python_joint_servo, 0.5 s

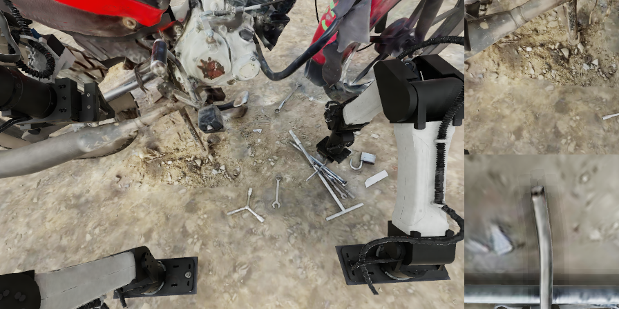R joints -2 139 70 -20 0 53, 363 -294 44, 0 0 -100, -82 -57 0, 12. L joints 12 77 98 -83 5 12, 280 324 512, 48 1 -88, -2 -100 -2, 94. Camera -12 10 761, 53 9 -84, -5 -99 -13
right.servo_j([-0.035, 2.433, 1.221, -0.356, 0.002, 0.921])
right.gripper.move(0.012)
left.servo_j([0.210, 1.343, 1.717, -1.447, 0.091, 0.211])
left.gripper.move(0.094)

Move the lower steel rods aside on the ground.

right.servo_j([-0.061, 2.480, 1.261, -0.366, -0.014, 0.893])
right.gripper.move(0.034)
